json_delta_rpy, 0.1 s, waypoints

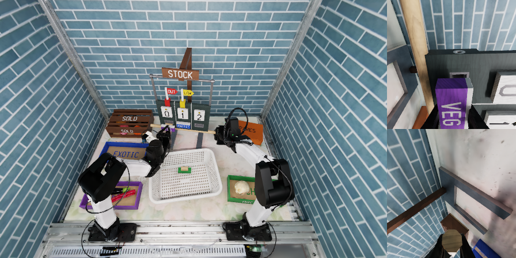R 462 -186 163, 71 32 -62, -68 10 -73, 18. L 453 81 203, 99 -16 0, -1 -1 100, 33. Camera -126 -51 893, 64 -1 -76, -1 -100 1

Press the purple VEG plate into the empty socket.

{"right": {"position": {"x": -1.5, "y": 0.2, "z": -1.6}, "rotation": {"roll": 0.1, "pitch": 0.5, "yaw": 0.1}, "grip": 0.00}, "left": {"position": {"x": -12.2, "y": 4.1, "z": 8.8}, "rotation": {"roll": -0.7, "pitch": -0.8, "yaw": 0.6}, "grip": 0.00}}
